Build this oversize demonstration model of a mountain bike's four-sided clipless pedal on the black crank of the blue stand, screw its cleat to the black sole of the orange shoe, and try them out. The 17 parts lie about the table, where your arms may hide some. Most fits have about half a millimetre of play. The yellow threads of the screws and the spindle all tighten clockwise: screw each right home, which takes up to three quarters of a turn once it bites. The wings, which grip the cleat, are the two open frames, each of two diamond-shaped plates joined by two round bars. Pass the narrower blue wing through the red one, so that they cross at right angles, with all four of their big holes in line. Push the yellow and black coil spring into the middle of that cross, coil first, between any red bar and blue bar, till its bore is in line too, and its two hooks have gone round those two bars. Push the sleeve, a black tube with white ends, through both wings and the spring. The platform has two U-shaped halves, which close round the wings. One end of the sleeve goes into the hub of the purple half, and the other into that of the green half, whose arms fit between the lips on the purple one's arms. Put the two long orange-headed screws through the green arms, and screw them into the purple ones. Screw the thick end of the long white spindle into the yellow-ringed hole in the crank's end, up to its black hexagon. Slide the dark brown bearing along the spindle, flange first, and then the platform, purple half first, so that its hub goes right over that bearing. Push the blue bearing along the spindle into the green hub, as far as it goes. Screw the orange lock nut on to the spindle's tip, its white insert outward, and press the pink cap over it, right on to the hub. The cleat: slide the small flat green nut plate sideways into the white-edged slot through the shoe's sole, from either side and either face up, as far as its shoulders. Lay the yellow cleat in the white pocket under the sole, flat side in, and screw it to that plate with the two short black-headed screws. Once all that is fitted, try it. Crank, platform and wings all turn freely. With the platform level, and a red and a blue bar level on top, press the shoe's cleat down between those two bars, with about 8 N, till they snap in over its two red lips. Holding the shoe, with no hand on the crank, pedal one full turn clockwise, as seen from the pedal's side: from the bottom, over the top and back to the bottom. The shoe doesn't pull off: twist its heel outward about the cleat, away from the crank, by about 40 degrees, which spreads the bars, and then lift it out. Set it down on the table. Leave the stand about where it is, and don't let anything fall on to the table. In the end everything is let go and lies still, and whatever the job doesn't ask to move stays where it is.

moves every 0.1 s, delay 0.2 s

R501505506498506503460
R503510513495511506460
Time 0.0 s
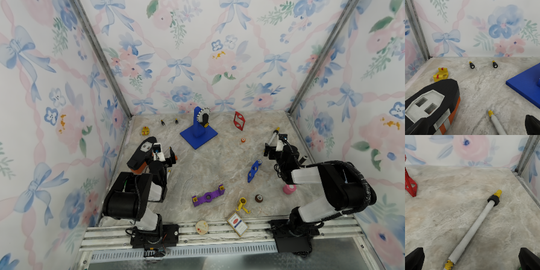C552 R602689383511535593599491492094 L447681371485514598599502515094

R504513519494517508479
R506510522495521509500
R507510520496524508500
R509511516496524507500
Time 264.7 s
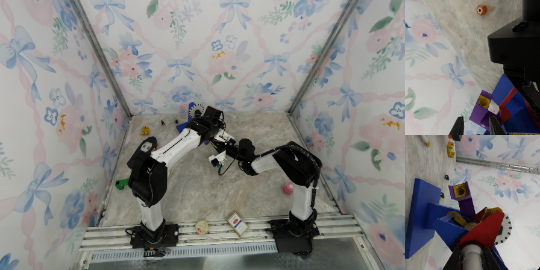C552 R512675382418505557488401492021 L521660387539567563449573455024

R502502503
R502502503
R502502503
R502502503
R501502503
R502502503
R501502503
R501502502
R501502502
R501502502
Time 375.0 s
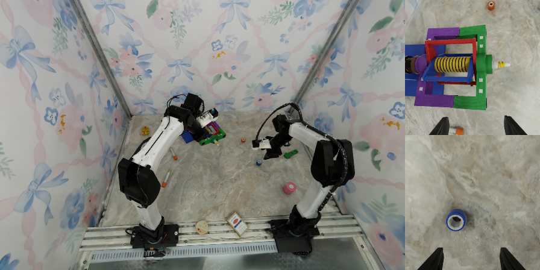C552 R586695371474596504498496600055 L501654375536586537554513417053

R503484487498499500500 L510501481488502495500
R502484489 L509501480489502495500
R501486491 L509501480490503496500
R500487493 L510501479491503497500
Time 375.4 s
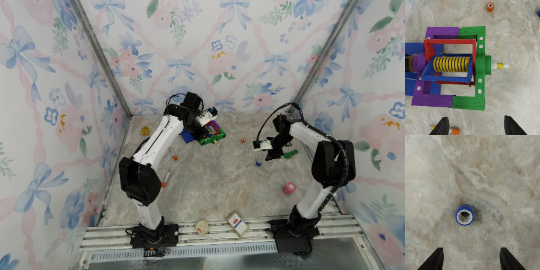C552 R587694369476597501498499600055 L501653375537586535556509418053

R500487495 L511501479491503497500
R499487495 L511501479491503497500
R499488496 L509501482493503497500
R498492498 L507502486494503498500
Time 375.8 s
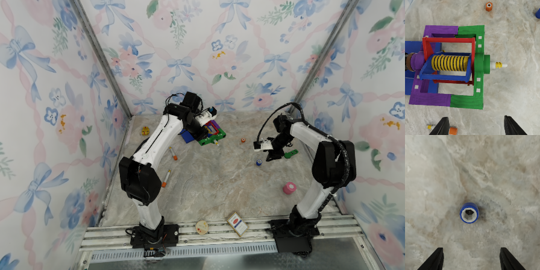C552 R587693367476597500498500600055 L501653374538586533557506418053

R498497500 L505502490496502499500
R498500500 L503501495
R498501500
R498501501
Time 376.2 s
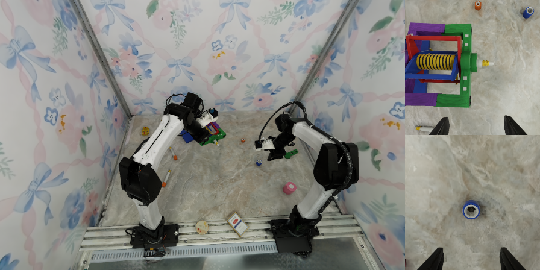C552 R588690367476597500497499600055 L503654370541587527555500417053

hold
hold
hold
hold
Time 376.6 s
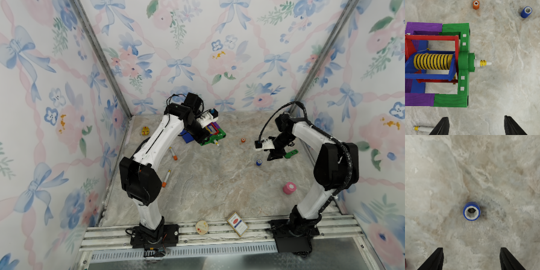C552 R587690367475597500497499600055 L503654370541587526555499417053

R494514501
R489525501500499501500
R490526500
R489530498
R489530500
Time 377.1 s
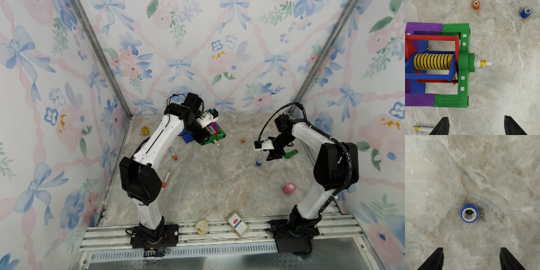C552 R586692367474597501497498600055 L503654370541587526555499417053

R489531500
R492525499
R494522500
R495519499
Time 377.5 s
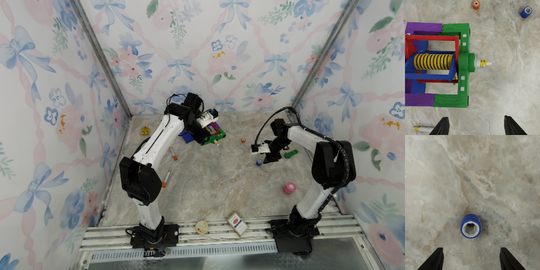C552 R584699367474596501495498600055 L503654370541587526555499417053

R494521498
R494519496
R494519496
R495518496
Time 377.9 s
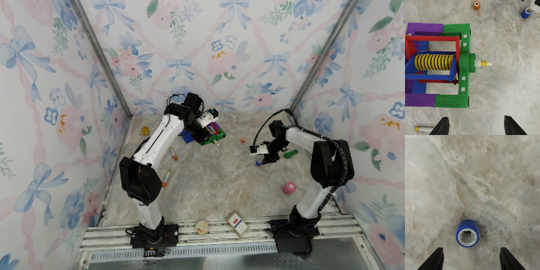C552 R583702368474596502496497600055 L503654370541587527555500417053

R495520495
R495519495
R496517495
R496513495
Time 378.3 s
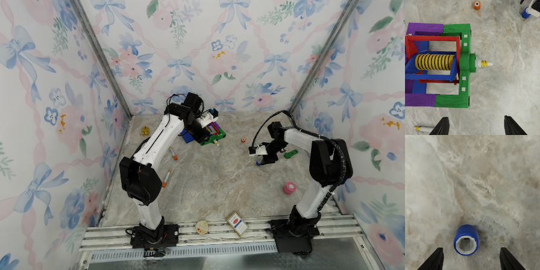C552 R582704368473596502496497600055 L503654370541587527555500417053

R497512495
R497511494497500500500
R497511493497500500500
R497510494
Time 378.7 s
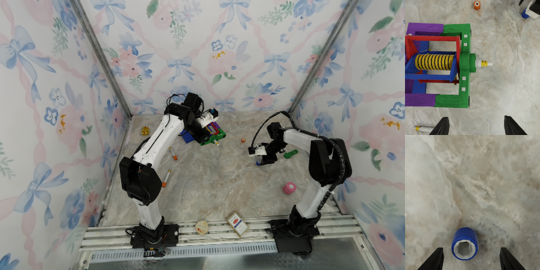C552 R582705368473596503496496600055 L503654370541587527555500417053

R498506497
R499502500
hold
hold
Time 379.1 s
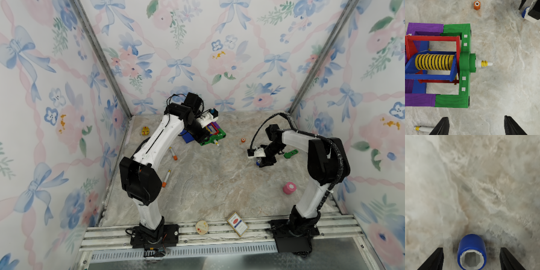C552 R581708366474596500496499600055 L503654370541587527555500417053

hold
hold
R500500499500500500460
R500500499500500500460
R500500499500500500462
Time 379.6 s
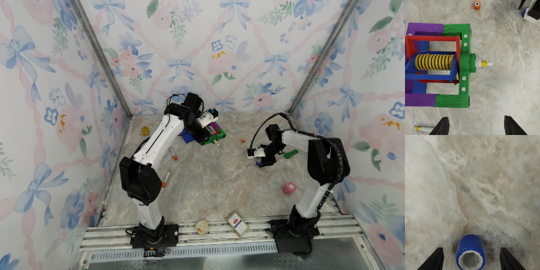C552 R581708367473596500496499600047 L503654370541587527555500417053

R500499500500500500473
R501500500500500500473
R501500499500500500473
R500499500
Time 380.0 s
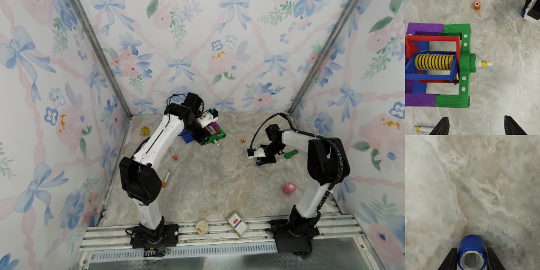C552 R581708367473596500496499600028 L503654370541587527555500417053

R501500500
R501500500
hold
R498481499503498499490
R496463499506496499490
R490456497513493498490
R486455498519490498490
R484465498522488498490
R485477498523487497490
R486482501524488497490
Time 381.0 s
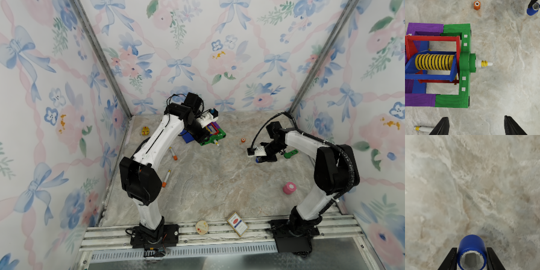C552 R577697364472596509490488599028 L503654370541587527555500417053

R486480504527488498490
R486476507529488499490
R485475508530488499490
R485474508530489499490
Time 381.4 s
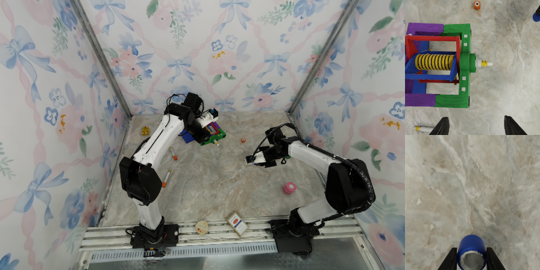C552 R572694359470593522477471593028 L503654370541587527555500417053

R484474508530489500490
R484474510531490500490
R483474512531490501490
R478475519532491502490
